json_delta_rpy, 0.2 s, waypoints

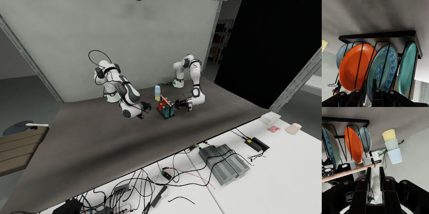R 525 -162 191, -63 67 -39, -78 -57 28, 17. L 545 102 112, -50 -78 -37, 86 -43 -27, 15. Camera 1357 -377 828, -73 30 -62, 39 92 0

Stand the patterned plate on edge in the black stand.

{"right": {"position": {"x": -0.1, "y": -0.1, "z": 0.1}}, "left": {"position": {"x": -1.4, "y": 1.4, "z": 0.4}, "grip": 0.19}}
